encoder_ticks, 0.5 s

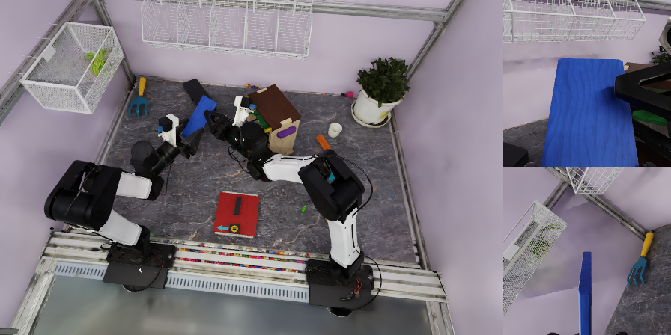R joints 47 116 68 52 -6 56, 391 135 232, 62 78 7, 49 -31 -82, 31. L joints -6 86 17 75 26 -3, 361 188 205, 84 -54 10, -54 -84 2, 57. Camera -160 -30 888, 50 3 -87, 10 -100 2
2585,3373,2823,2644,1980,2691,31,1977,3024,2243,2899,2342,2011,57

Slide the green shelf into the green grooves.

2584,3384,2851,2619,1989,2692,32,1977,3024,2243,2899,2342,2011,17
